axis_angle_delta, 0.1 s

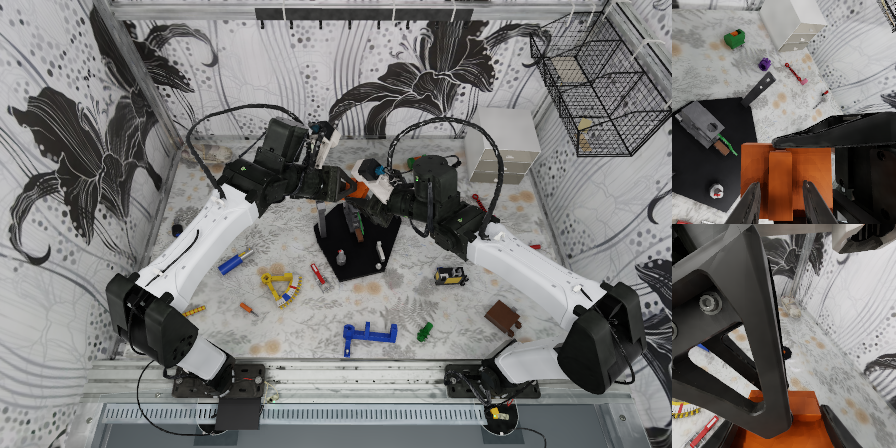R 329 1 289, 51 80 -32, 86 -46 22, 52. L 328 24 301, 33 -73 -60, -49 -67 55, 28. Camera -125 39 903, 52 1 -86, 0 -100 -1

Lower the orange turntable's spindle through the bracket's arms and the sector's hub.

right rotation: 0.50 0.82 -0.27 0.1; gripper: 1.1
left position: 0.2 -0.4 -0.2; rotation: -0.58 -0.81 0.09 0.3; gripper: 2.9
